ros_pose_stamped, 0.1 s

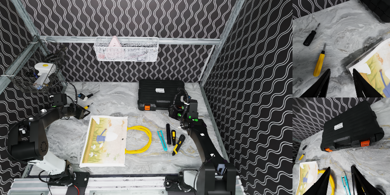R 356 -248 170, 72 30 -63, -2 -89 -45, 52. L 382 309 92, 57 -37 -73, -49 -87 5, 49. Camera -133 -84 893, 63 0 -78, 4 -100 3
right_pose: {position: {x: 0.3561, y: -0.2480, z: 0.1699}, orientation: {x: -0.897, y: 0.100, z: -0.375, w: 0.210}}
right_gripper: {position: 0.0515}
left_pose: {position: {x: 0.3821, y: 0.3088, z: 0.0917}, orientation: {x: 0.902, y: -0.229, z: 0.347, w: 0.116}}
left_gripper: {position: 0.0487}

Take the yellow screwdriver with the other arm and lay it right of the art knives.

right_pose: {position: {x: 0.3561, y: -0.2480, z: 0.1699}, orientation: {x: -0.897, y: 0.101, z: -0.375, w: 0.210}}
right_gripper: {position: 0.0504}
left_pose: {position: {x: 0.3801, y: 0.3598, z: 0.0741}, orientation: {x: 0.894, y: -0.284, z: 0.326, w: 0.118}}
left_gripper: {position: 0.0500}
